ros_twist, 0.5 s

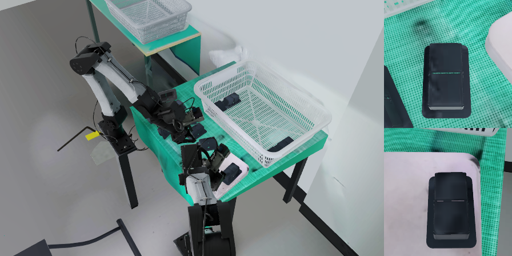R 197 -119 113, 73 18 -66, 23 -97 -1, 50. L 226 92 88, 64 -23 -73, -34 -94 0, 51. Camera -263 -656 1124, 37 56 -74, 84 -55 0

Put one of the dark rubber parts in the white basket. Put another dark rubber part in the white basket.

right_twist: {linear: {x: 0.077, y: 0.022, z: -0.076}, angular: {x: 0.00, y: 0.01, z: 0.01}}
right_gripper: {position: 0.051}
left_twist: {linear: {x: 0.068, y: -0.030, z: -0.084}, angular: {x: 0.00, y: -0.01, z: -0.01}}
left_gripper: {position: 0.051}
